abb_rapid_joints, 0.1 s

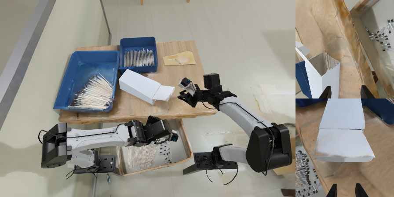R joints 11 76 46 -20 -36 -36, 311 -149 142, 40 68 -62, 86 -51 0, 25. L joints -77 85 59 -34 -30 48, 164 -14 136, 59 -30 -75, -67 33 -66, 39. Camera -102 25 861, 49 0 -87, -3 -100 -2
T_ROB_R: MoveAbsJ [10.7,76.3,45.9,-19.8,-36.1,-35.7], vmax, fine, tool0;
T_ROB_R: g_MoveTo 25.2;
T_ROB_L: MoveAbsJ [-76.7,84.7,58.7,-34.1,-29.7,47.9], vmax, fine, tool0;
T_ROB_L: g_MoveTo 39.4;

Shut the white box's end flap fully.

T_ROB_R: MoveAbsJ [19.6,84.3,64.6,-36.4,-24.5,-31.8], vmax, fine, tool0;
T_ROB_R: g_MoveTo 0.0;
T_ROB_L: g_MoveTo 40.0;
